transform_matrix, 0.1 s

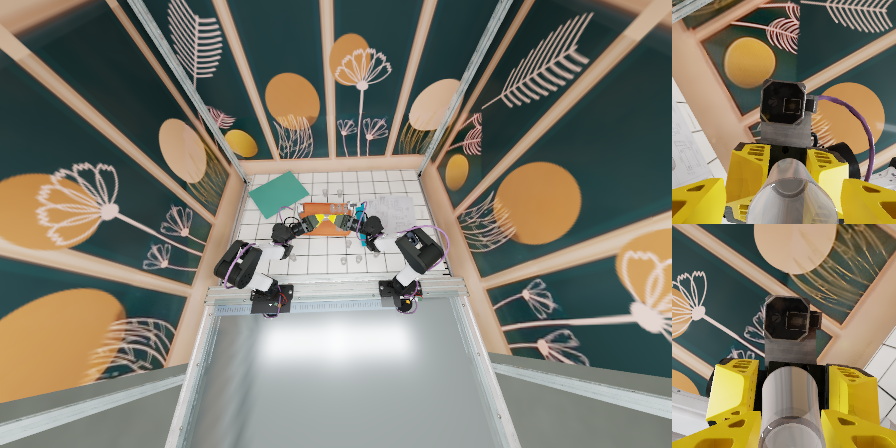R 265 9 244, 28 94 21, 58 1 -81, 25. L 269 50 243, 37 -90 21, -50 0 87, 51. Camera -167 -11 946, 49 0 -87, -3 -100 -2
right matrix: 0.763 0.583 0.280 0.265 -0.349 0.006 0.937 0.009 0.544 -0.813 0.207 0.244; gripper: 0.025
left matrix: 0.783 -0.497 0.374 0.269 0.431 0.001 -0.902 0.050 0.448 0.868 0.214 0.243; gripper: 0.051

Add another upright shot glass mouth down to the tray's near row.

right matrix: 0.742 0.630 0.228 0.270 -0.220 -0.093 0.971 -0.003 0.633 -0.771 0.070 0.234; gripper: 0.011
left matrix: 0.774 -0.504 0.383 0.262 0.365 -0.138 -0.921 0.076 0.517 0.853 0.077 0.237; gripper: 0.052
